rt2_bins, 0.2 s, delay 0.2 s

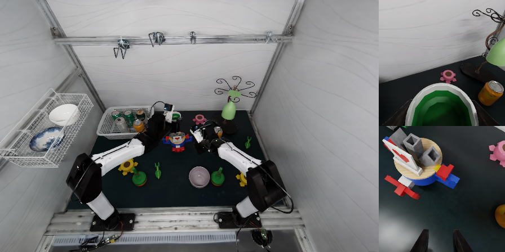R 358 -113 134, 52 37 -77, 58 -81 0, 29. L 444 7 277, 88 -42 -24, -42 -91 2, 66. Camera -135 -60 882, 65 -1 -76, -2 -100 0

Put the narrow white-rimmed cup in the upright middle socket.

0 128 128 128 128 128 128 170 128 127 127 128 128 127 182
